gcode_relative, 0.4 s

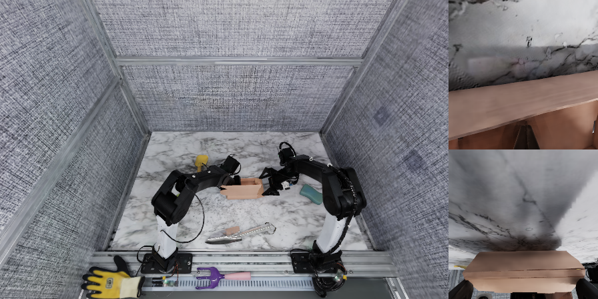R 327 -122 46, -4 65 -76, -100 -3 3, 91. L 330 10 18, 20 -41 -89, 0 -91 42, 0. Camera -124 72 881, 64 0 -77, 0 -100 0

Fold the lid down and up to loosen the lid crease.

T1 G91 G1 X0.0 Y3.8 Z5.1 A1.1 B0.0 C0.1 S86.7
T2 G91 G1 X-0.2 Y-0.1 Z0.4
